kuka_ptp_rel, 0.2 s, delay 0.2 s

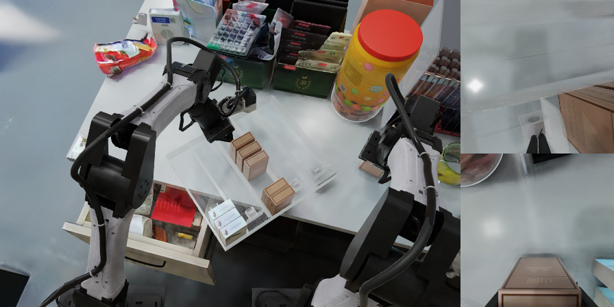R joints -27 96 63 -34 1 2, 335 -381 84, 33 -19 -92, -49 -87 0, 54. L joints -21 131 103 -57 27 40, 402 -29 44, -8 -45 -89, -87 -40 28, 0. Camera -21 -42 860, 42 1 -91, 2 -100 0

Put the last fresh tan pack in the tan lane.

R: PTP_REL {A1 0.69, A2 -2.44, A3 0.86, A4 -2.49, A5 -1.39, A6 -2.80}
R: GRIP(42.4)
L: PTP_REL {A1 0.08, A2 0.00, A3 -0.05, A4 0.05, A5 0.21, A6 0.08}
